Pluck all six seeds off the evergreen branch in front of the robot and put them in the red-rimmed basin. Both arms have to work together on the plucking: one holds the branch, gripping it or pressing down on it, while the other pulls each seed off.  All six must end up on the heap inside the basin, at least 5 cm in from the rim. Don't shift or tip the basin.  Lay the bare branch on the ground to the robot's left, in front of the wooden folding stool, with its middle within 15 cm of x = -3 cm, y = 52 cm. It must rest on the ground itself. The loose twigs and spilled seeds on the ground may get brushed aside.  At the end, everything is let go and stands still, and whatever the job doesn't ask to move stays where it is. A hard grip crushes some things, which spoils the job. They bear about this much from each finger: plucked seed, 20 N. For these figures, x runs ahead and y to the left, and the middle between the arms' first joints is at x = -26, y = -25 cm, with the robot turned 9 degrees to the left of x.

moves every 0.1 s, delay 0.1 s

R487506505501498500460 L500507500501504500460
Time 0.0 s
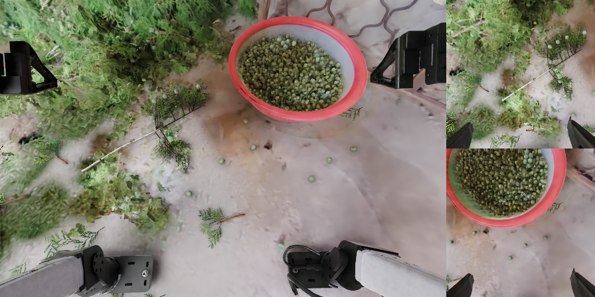C566 R568567308496587549600502505092 L424568305498587549600502501092

R475512511501496500460 L501514501501507499460
R466516514502495501461 L501517501503510499474
R465514513503496501479 L502515500505512499491
R466514512503497501491 L504513499506514499500
R466513512503497501500 L505512500506515499500
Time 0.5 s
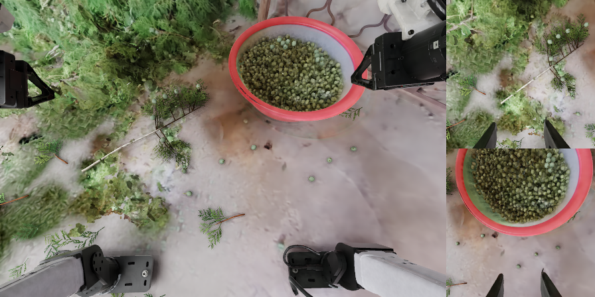C566 R554575314490586550599503516033 L424577306504588548600500493044

R467513513503497501500 L505513501506515499500
R467515514502497501500 L505514501506515500500
R466517515501497501500 L505513500506515500500
R466519516501497501500 L505513500506515499500
R466519516501497501500 L504512501506515499500
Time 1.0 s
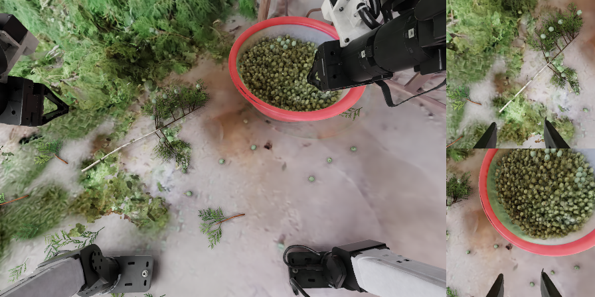C566 R539582321484584552597503525033 L424586306513586549598498478044

R466519515501496501500 L504513502506515499500
R466519515501496501500 L505513502507515499500
R465519515501496501500 L505513502507515499500
R465519515501496500500 L505513502506516499500
R465519515501496500500 L505512502507516499500
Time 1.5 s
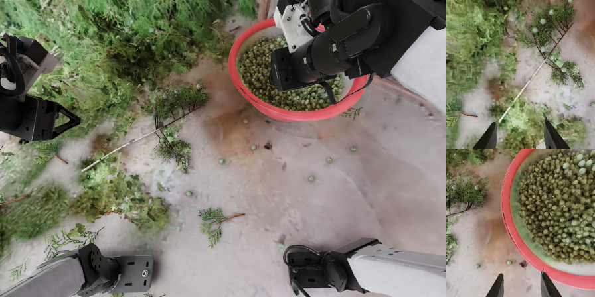C566 R525589327479583552594503533033 L425594306521585549594497465044

R466519515502496500500 L504514503507515499500
R466519515502496501500 L504517503506515499500
R465519515501495501500 L504517504505515498500
R465520515501495500500 L504517504505515498500
R464518516502495500500 L504517504506515498500
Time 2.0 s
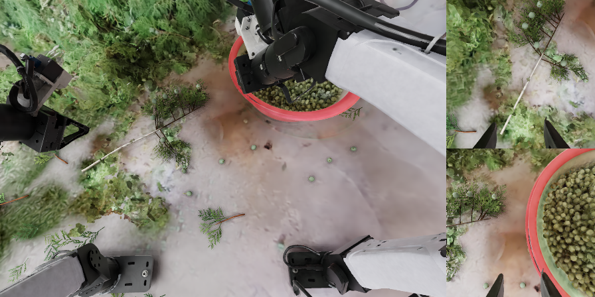C566 R510597333474582552591503541033 L425601306530582548587497451044

R462512518503495501500 L504517503506515498500
R461507521504495502500 L504517503506515498500
R460504523506494503500 L504517503506515498500
R459503523506494503500 L504517503506515498500
R459504522505494503500 L504517504507515498500
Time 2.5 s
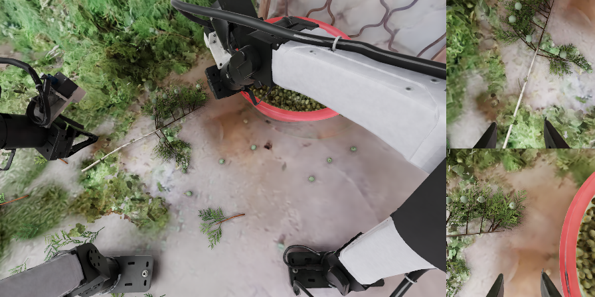C566 R496608339470582549587503548033 L425610306539581545578497438044

R458504522505493503500 L504517504507514498500
R457505522505493503500 L504517503507514498500
R456505522505492502500 L503517503506514498500
R458504520505492502500 L503515503506514498500
R468499516505494503500 L503510504506511498500
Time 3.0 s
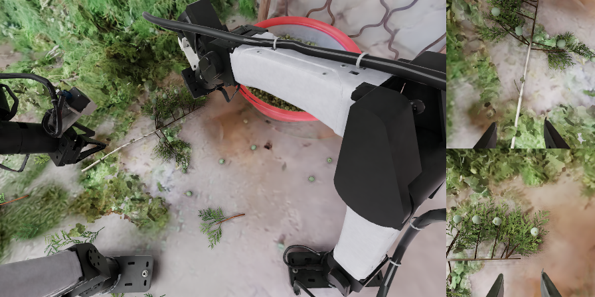C566 R481616346466580549584502555033 L426619306547579540568497427044

R473497514505494503500 L502507504506509498500
R474494514505495503500 L502506504506508498500
R473495514505495503500 L502506503505507498500
R475497511504495503500 L502506502505507498500
R478496510504495503500 L501504503505506498500
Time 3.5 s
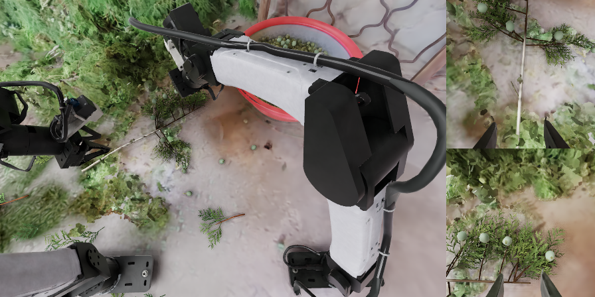C566 R473619350463579549581501559033 L426624306551577537561499420044

R481494509503496503500 L501503503505505498500
R481492509503496503500 L501502503504504498500
R481493508503496503500 L502502503504504498500
R482494507503496503500 L501502503504504498500
R483496506502496502500 L501502503504503498500
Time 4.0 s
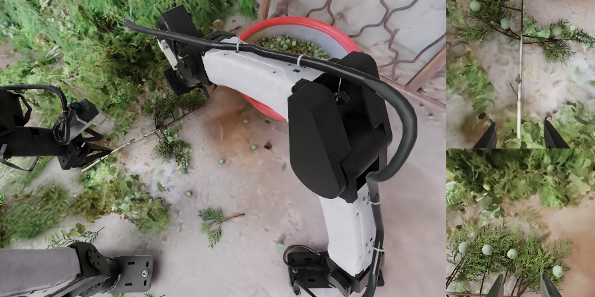C566 R469621352462578549579500561033 L426626306553577536557499418044

R485494505502496503500 L501500503504502498500
R487492504502497503500 L501499503503502498500
R489492503502497503500 L501498503503502498500
R489491503502497502500 L501498503503501498500
R490492503502497502500 L501497503503501498500
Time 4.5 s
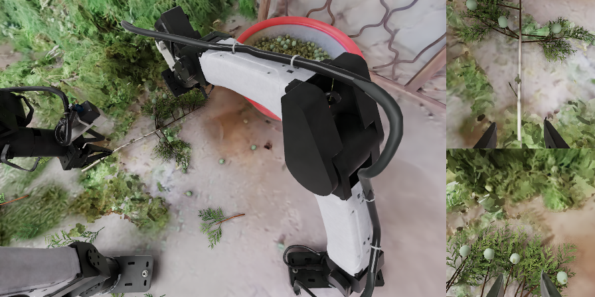C566 R468622353461578549579501562033 L426627306554576535555500417044

R490492504502497502500 L501497503503501498500
R492494502502498502500 L500498502
R495496501
R497499501
R499499501
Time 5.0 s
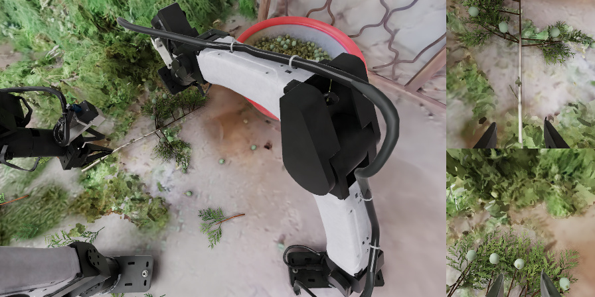C566 R466620353459577549577501563033 L427626307556574537554501416044

hold
hold
hold
hold
R499510501 L499510500
R498519502 L499518500
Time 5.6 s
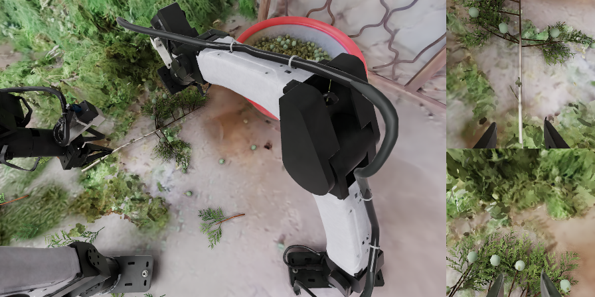C566 R465619354458576550577501564033 L426626307556574538554502416044

R498527500 L501523496
R502528496497500497500 L503517494497500499500
R503529494496500497500 L502513495
R504527494496500497500 L502512496
R504527493497500497500 L502513495
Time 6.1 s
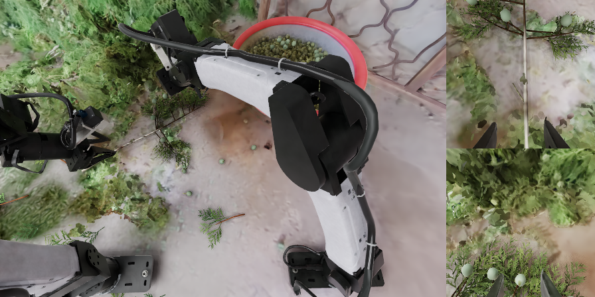C566 R463623356457574552577501564033 L426633308555574539554503416044

R504527492496500497500 L502513494
R504527492496500497500 L502511495
R504525493496501497500 L502511495
R504525493496501497500 L502511495
R505524493496501497500 L502510495
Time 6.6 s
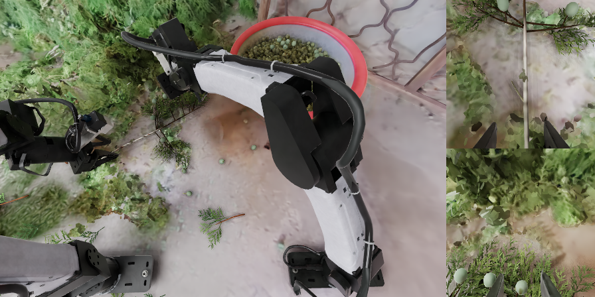C566 R462628356457574551577501564033 L426637308555574538554503416044

R505521493497501497500 L502507495
R506518493497501497500 L502505495
R507517493497501497500 L502503496
R507517493497501497500 L502503496
R507517493496501497500 L502503496
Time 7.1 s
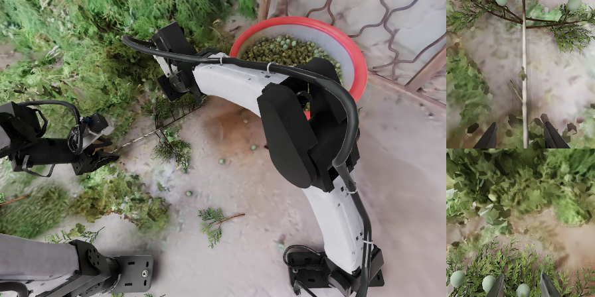C566 R462629356456574551577501564033 L426638307555574538554502416044

R507516493497501497500 L502503496
R505512495497501498500 L501503497
R504508496 L501502498
R502502499
R501501499
